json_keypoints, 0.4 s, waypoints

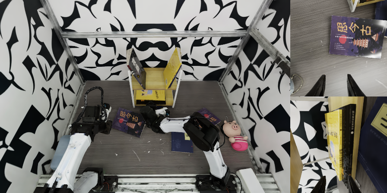R 440 23 91, 93 -3 -37, -37 3 -93, 34. L 268 271 151, 53 -16 -83, -28 -96 1, 34. Camera -120 67 891, 62 -1 -78, -1 -100 0
{"right": {"points": [328.2, 25.9, 135.4, 449.8, 22.0, 116.4, 429.8, 23.4, 65.9]}, "left": {"points": [204.3, 290.4, 251.0, 260.8, 245.2, 151.5, 275.9, 296.7, 151.2]}}

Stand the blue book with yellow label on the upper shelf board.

{"right": {"points": [314.0, 19.1, 136.4, 434.8, 13.3, 113.8, 413.3, 12.9, 64.0]}, "left": {"points": [204.3, 290.4, 251.0, 260.8, 245.3, 151.5, 275.9, 296.9, 151.2]}}
